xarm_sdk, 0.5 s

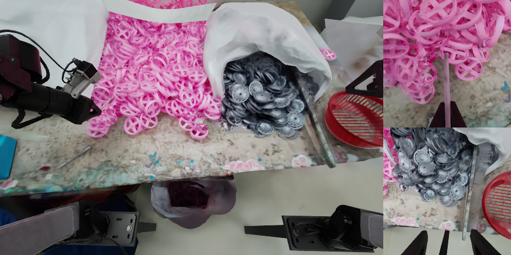R 276 -320 266, 48 15 -86, 17 -98 -8, 56. L 289 339 147, 44 -22 -87, -43 -90 0, 8. Camera 6 52 522, 53 1 -85, 2 -100 0
right.set_servo_cartesian([276.2, -320.0, 265.7, -174.8, -29.7, 7.4])
right.set_gripper_position(514)
left.set_servo_cartesian([288.5, 338.9, 147.4, 179.8, -29.6, -25.6])
left.set_gripper_position(71)

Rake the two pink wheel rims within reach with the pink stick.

right.set_servo_cartesian([312.0, -212.1, 248.9, -165.7, -54.0, 31.3])
right.set_gripper_position(508)
left.set_servo_cartesian([326.5, 180.7, 182.3, 174.8, -41.6, -56.0])
left.set_gripper_position(0)
